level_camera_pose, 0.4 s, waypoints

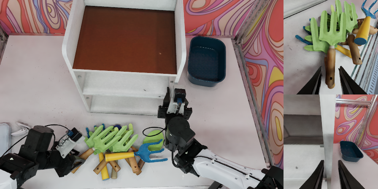R 138 660 356, 6 7 100, 100 -1 -6, 34. L -185 817 167, 60 77 21, 61 -27 -74, 42. Camera 867, 4 89 46, 100 -5 0
R534665339506507600600499494034 L454704292560577521561473426042

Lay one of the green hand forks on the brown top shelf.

R534665339503505600600500497030 L458707294566572524557474422038
